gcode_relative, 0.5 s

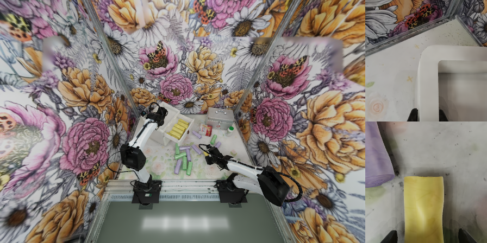R 210 -184 25, 48 16 -86, 34 -94 2, 62. L 388 309 263, 44 59 -68, 86 -50 12, 17. Camera -128 55 901, 65 -1 -76, -1 -100 1

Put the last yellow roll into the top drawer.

T1 G91 G1 X2.2 Y0.7 Z-14.4 A-0.1 B0.0 C0.1 S59.1
T2 G91 G1 X0.0 Y0.0 Z0.0 A0.0 B0.0 C0.0 S3.1
